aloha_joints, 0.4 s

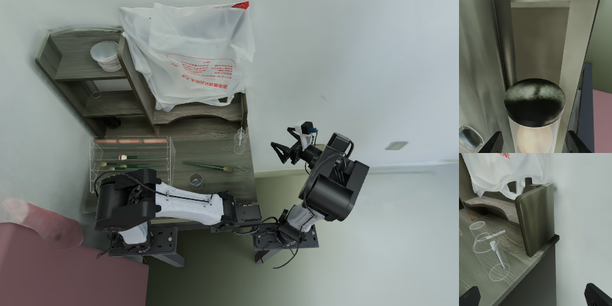R joints -35 87 25 18 -75 -36, 308 -244 114, 70 69 -17, 68 -72 -12, 93. L joints -86 97 51 -48 -23 0, 86 -12 16, 39 10 -91, -92 -3 -40, 57. Camera -148 -31 858, 48 -3 -88, -4 -100 1
[-1.493, 1.696, 0.883, -0.834, -0.406, 0.007, 0.60, -0.608, 1.525, 0.441, 0.321, -1.316, -0.628, 0.99]

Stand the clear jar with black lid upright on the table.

[-1.469, 1.755, 0.866, -0.746, -0.409, 0.030, 0.61, -0.608, 1.525, 0.441, 0.321, -1.316, -0.628, 1.00]
